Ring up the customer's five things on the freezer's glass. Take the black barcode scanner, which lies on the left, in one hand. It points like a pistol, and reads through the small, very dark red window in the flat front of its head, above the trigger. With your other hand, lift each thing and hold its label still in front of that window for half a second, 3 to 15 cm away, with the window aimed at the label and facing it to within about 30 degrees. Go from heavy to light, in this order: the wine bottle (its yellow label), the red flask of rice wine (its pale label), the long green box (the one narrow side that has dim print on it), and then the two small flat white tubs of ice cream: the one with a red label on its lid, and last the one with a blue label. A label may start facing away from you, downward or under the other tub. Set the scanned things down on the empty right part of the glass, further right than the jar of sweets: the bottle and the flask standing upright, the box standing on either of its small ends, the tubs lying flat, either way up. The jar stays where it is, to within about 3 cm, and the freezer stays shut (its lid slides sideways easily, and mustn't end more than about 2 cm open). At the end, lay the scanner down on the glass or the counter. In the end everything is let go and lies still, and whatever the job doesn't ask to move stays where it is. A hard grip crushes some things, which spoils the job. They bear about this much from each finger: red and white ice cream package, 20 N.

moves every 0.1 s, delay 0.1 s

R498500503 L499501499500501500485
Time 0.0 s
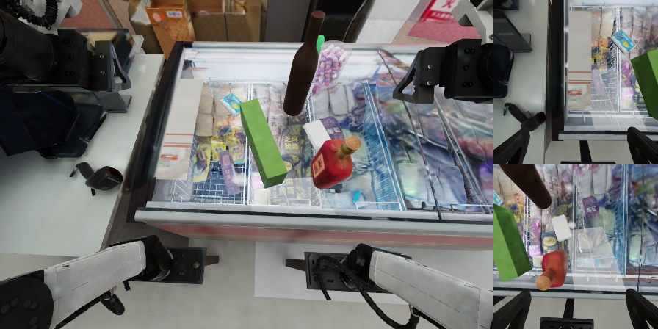C565 R573564311500588547600502497094 L437563320503587549600499495094

R496500505502501500500 L498503499499502500485
R488501516505502499500 L496508496498506500491
R480501526508503499500 L493512494497509501500
R474498534512504499484 L493514494496512500500
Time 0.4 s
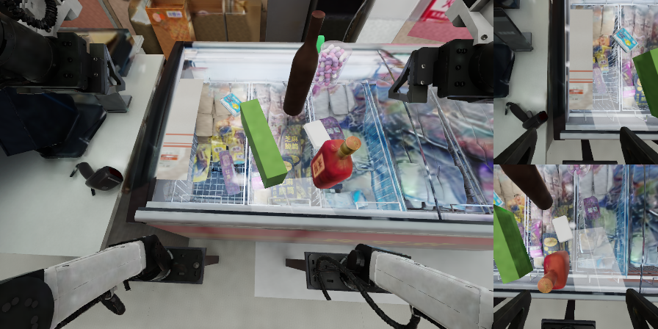C565 R570565313500588547600502497094 L435565320503588548600500494080

R476495539514507498484 L496513494497514500500
R479494540515508498491 L499512495497514499500
R479494542515509498487 L500514494497514499500
R479496544515510499488 L499514494497514499500
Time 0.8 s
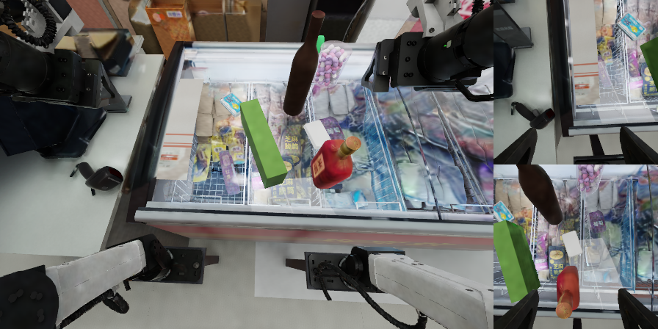C565 R560566322502583555600501496076 L431569318504590544599502486080

R479496544515510499494 L498514494497514498500
R478495545516510499500 L498514495497514498500
R478493545517509499500 L498515495496515498500
R478492544517509499500 L499516495496514498500
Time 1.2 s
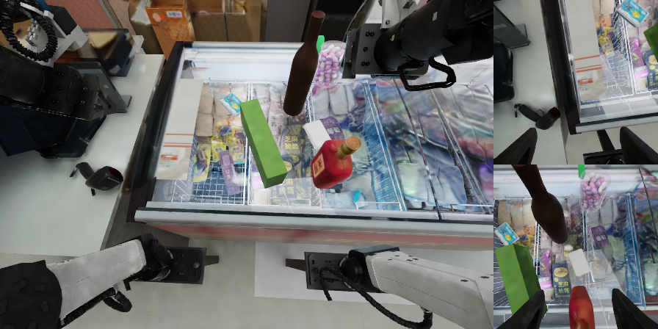C565 R552568334506577563600499492067 L428573317507591541597503477080

R477492544517509499500 L498516494496514498500
R476492544517509499500 L498517493496514497500
R477491542517509499500 L498515493497514497500
R478490541517508499500 L495519493496515497500
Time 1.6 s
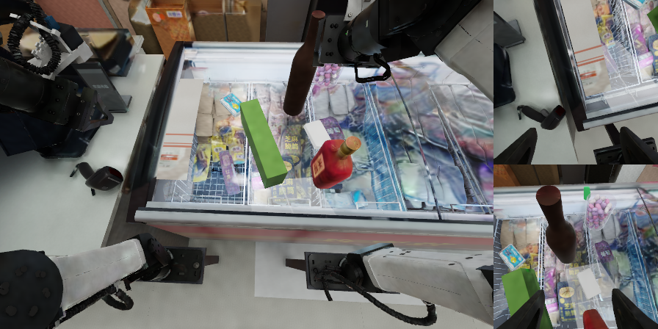C565 R544569346511569571599498487067 L424577315509593536594504467080

R478487541518508499500 L493521492496517497500
R483485533516507500500 L491524492495518497500
R488483526513506501500 L490524492495519497500
R495479517511505501500 L490524492495519496500
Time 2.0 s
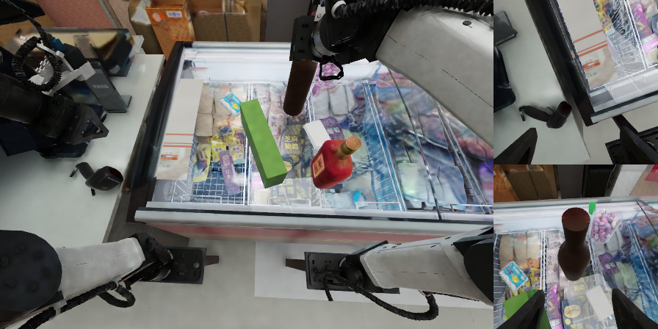C565 R537572356516562577598497483067 L418585313512595529589502454080

R498478512510504502500 L489523492495519496500
R498479509509503502500 L490523492495519496500
R497481508508502502500 L490522492495518496500
R497483507507502501500 L489522491495518496500
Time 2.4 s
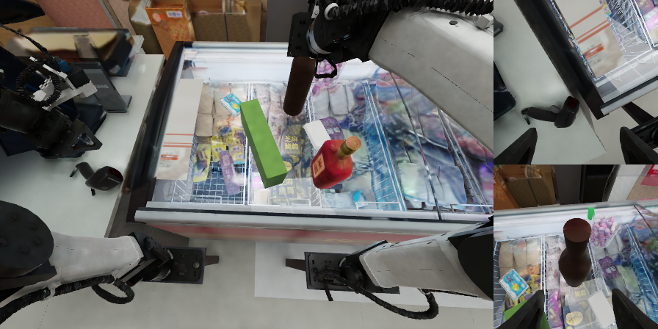C565 R537571357517560578598498481067 L412591312515596522582500443080

R497483506506502501500 L488522490494518497500
R498485505505502501500 L487522489493518497500
R499490504504501501500 L487521489493517498500
R500498502 L486519488493517498500
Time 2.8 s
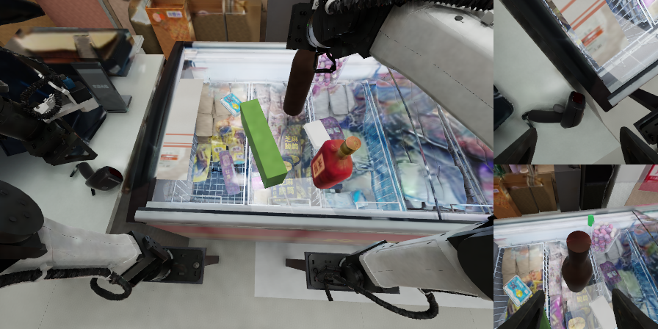C565 R536567358518556581598500479067 L407599310519597514573495432080

L485517488493517498500
R500503500 L490510491495513498500
R500504499 L490507493496512499500
R500504499 L491505494497511499500
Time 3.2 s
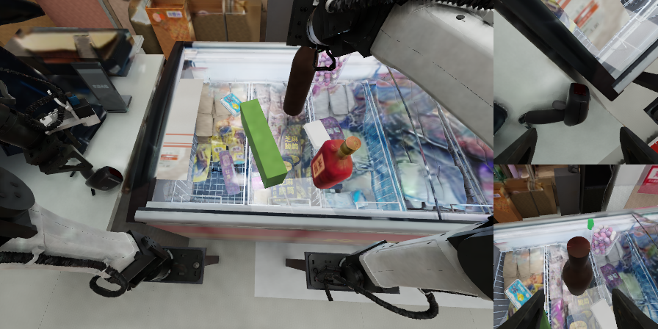C565 R536566359518555582598500479067 L402605307521598505563490423080

R500504499 L490505494496510499500
R500504499 L493505494497508498500
R500504499 L495503495497507498500
R500503499 L496502495497506498500
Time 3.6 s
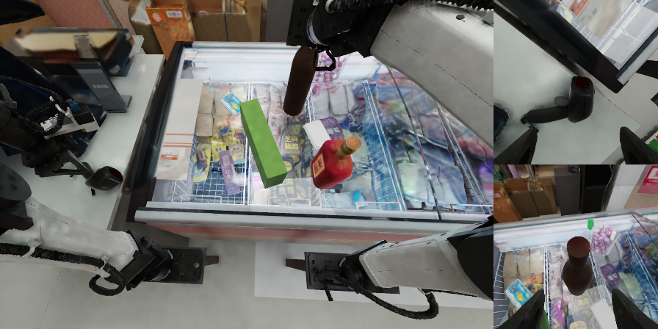C565 R536566359518555582598500479067 L398608306520598501557489419080

R500503499 L496503495497506498500
R500503499 L496504494497506498500
R500503499 L497502495497505498500
R500503499 L498501495497504497500
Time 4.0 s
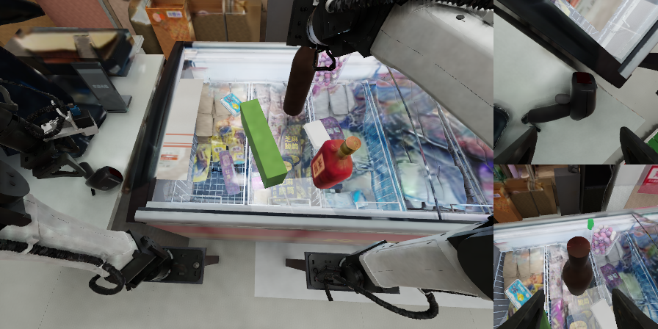C565 R536566359518555582598500479067 L397609306519598498553488416080

R500503499 L498501496497504497500
R500503499 L499500496498503497500
L501498496498502497500
L502497496498502497500
